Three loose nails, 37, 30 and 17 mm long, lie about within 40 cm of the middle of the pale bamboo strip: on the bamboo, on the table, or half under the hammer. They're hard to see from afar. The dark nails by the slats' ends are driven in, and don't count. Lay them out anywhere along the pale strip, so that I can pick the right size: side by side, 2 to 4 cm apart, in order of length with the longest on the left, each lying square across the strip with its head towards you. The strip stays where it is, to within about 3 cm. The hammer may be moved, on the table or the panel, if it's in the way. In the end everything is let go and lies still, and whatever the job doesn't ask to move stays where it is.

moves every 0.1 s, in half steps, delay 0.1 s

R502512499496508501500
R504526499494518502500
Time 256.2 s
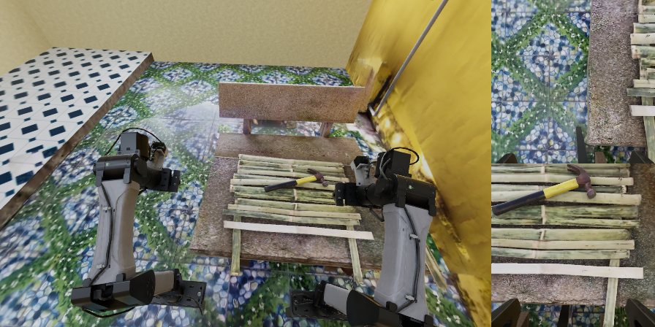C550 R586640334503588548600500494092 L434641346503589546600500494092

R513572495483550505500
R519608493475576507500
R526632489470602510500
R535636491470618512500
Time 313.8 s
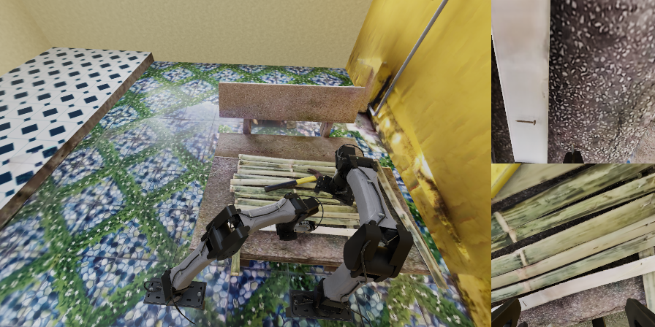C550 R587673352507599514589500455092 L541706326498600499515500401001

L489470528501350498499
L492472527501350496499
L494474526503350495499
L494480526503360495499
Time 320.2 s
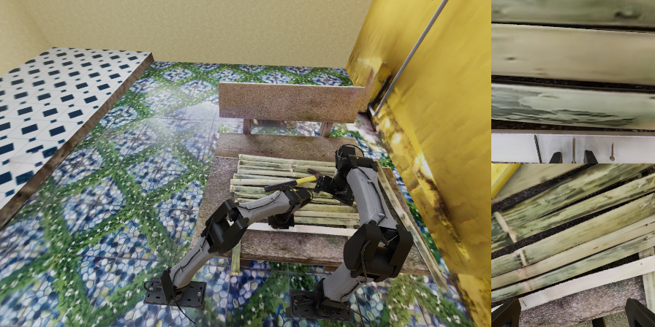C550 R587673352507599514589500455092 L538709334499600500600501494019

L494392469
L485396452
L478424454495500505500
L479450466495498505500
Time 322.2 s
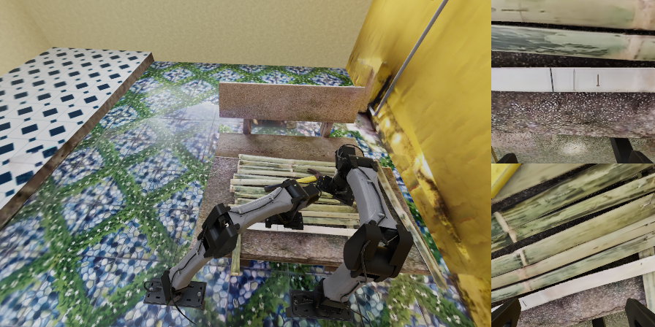C550 R587673352507599514589500455092 L538691327498600500600501494091

hold
hold
hold
hold
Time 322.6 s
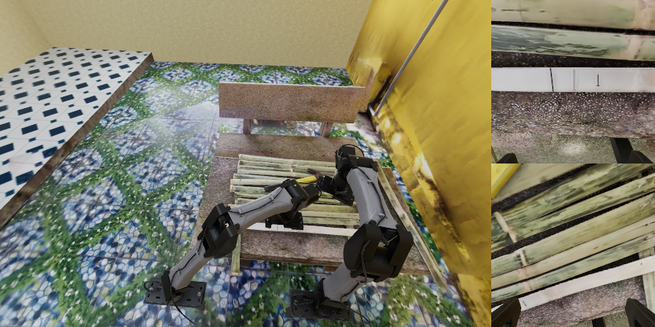C550 R587673352507599514589500455092 L538691327498600500600501494091

hold
hold
hold
hold
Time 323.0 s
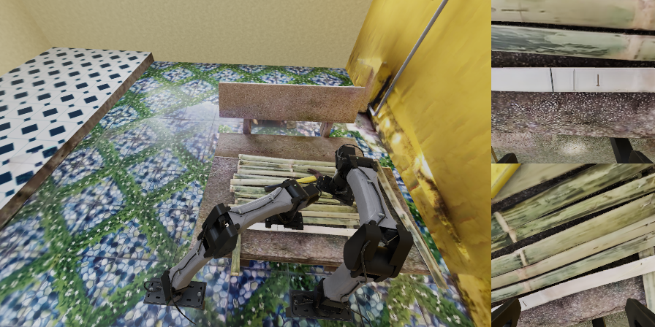C550 R587673352507599514589500455092 L538691327498600500600501494091

done
